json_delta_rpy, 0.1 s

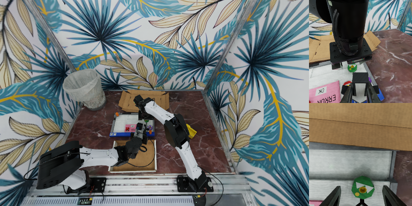R 412 -13 43, 22 2 -98, 2 -100 -1, 65. L 288 -8 128, 92 -30 -26, -31 -95 0, 19. Camera -38 -64 798, 62 -1 -78, -1 -100 1

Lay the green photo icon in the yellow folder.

{"right": {"position": {"x": -0.4, "y": 0.0, "z": -0.1}}, "left": {"grip": 0.00}}
